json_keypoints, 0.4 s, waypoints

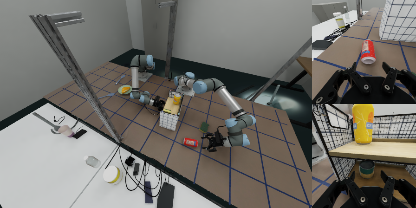R 498 283 75, -29 90 -34, 95 31 1, 85. L 726 701 68, 21 -76 -62, -96 -27 1, 88. Camera 1221 500 955, -60 -30 -74, -45 89 1
{"right": {"points": [532.7, 175.3, 115.7, 448.4, 266.7, 74.4, 548.5, 298.9, 75.4]}, "left": {"points": [701.5, 792.0, 142.3, 674.7, 686.5, 68.6, 778.3, 715.5, 67.8]}}

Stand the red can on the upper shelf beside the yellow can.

{"right": {"points": [532.9, 175.2, 115.7, 448.9, 266.7, 74.5, 548.4, 298.8, 75.4]}, "left": {"points": [715.0, 741.5, 106.9, 687.8, 636.4, 32.6, 791.6, 664.6, 32.6]}}
